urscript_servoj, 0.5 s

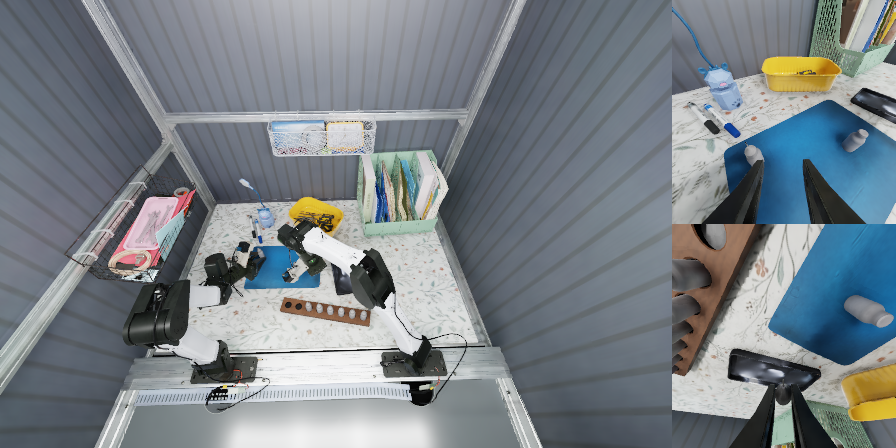R joints 50 131 121 -83 12 -70, 306 6 98, 11 -16 -98, 86 50 1, 15. L joints 5 91 24 40 35 17, 375 240 83, 79 -50 -36, -54 -84 1, 41. Camera -130 -60 892, 63 -1 -77, -3 -100 -1
servoj([0.8748, 2.2838, 2.1164, -1.4537, 0.2023, -1.2258]) # right
rq_move(214) # right
servoj([0.0944, 1.5966, 0.4158, 0.7030, 0.6062, 0.3049]) # left
rq_move(142) # left

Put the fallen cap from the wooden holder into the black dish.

servoj([0.6947, 2.0481, 1.5975, -1.1112, 0.2231, -1.4355]) # right
rq_move(230) # right
